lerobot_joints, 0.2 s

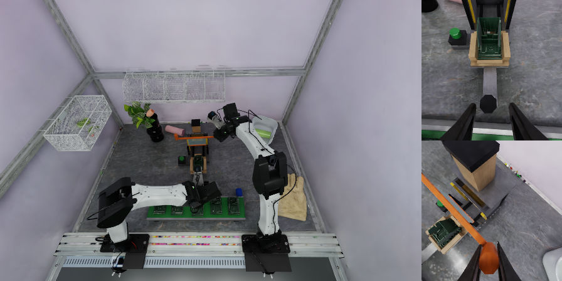R joints 17 116 106 -46 -19 -25, 476 -98 192, 41 47 -78, 75 -66 0, 18. L joints -70 106 69 -35 -43 -64, 245 -11 83, 71 5 -70, 5 -100 -2, 49. Camera -128 -87 884, 63 2 -77, 1 -100 -2
{"right_j1.pos": 17.4, "right_j2.pos": 115.6, "right_j3.pos": 106.1, "right_j4.pos": -46.4, "right_j5.pos": -18.6, "right_j6.pos": -25.0, "right_grip.pos": 19, "left_j1.pos": -69.5, "left_j2.pos": 105.9, "left_j3.pos": 68.8, "left_j4.pos": -35.3, "left_j5.pos": -42.8, "left_j6.pos": -64.4, "left_grip.pos": 53}

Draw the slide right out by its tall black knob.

{"right_j1.pos": 17.3, "right_j2.pos": 116.2, "right_j3.pos": 94.0, "right_j4.pos": -32.1, "right_j5.pos": -19.1, "right_j6.pos": -25.4, "right_grip.pos": 0, "left_j1.pos": -69.4, "left_j2.pos": 104.4, "left_j3.pos": 71.9, "left_j4.pos": -44.7, "left_j5.pos": -43.2, "left_j6.pos": -65.6, "left_grip.pos": 54}
